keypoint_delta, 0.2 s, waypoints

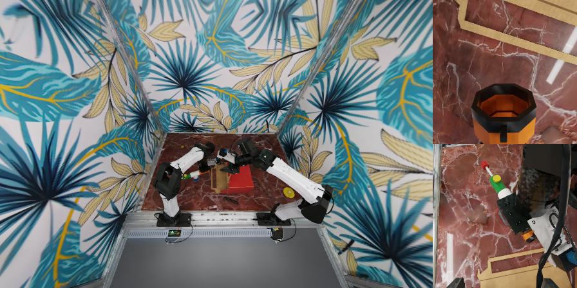R 45 595 328, -75 65 13, 16 0 99, 55. L -74 786 393, -1 100 0, 34 0 -94, 20. Camera 890, 1 78 63, 100 -2 0

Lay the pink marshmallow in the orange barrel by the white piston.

R500500500499500495501500504 L500502500500500508504500496
